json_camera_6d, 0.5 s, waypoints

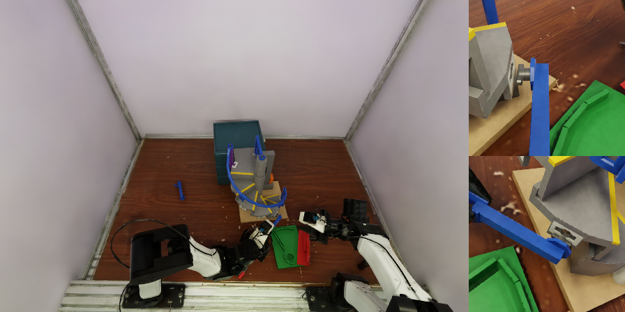R 239 242 791, -75 5 66, 30 -87 40, 25. L 121 282 808, 65 -30 70, 72 53 -44, 14. Camera 874, 0 -64 -77
{"right": {"position": [0.239, 0.242, 0.791], "rotation": [-0.593, -0.497, -0.633, 0.301, -0.867, 0.398], "gripper": 0.025}, "left": {"position": [0.121, 0.282, 0.808], "rotation": [0.240, -0.791, -0.563, 0.720, 0.534, -0.443], "gripper": 0.014}}

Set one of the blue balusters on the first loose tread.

{"right": {"position": [0.239, 0.242, 0.791], "rotation": [-0.589, -0.502, -0.633, 0.302, -0.863, 0.404], "gripper": 0.024}, "left": {"position": [0.117, 0.277, 0.810], "rotation": [0.240, -0.789, -0.565, 0.729, 0.531, -0.432], "gripper": 0.000}}
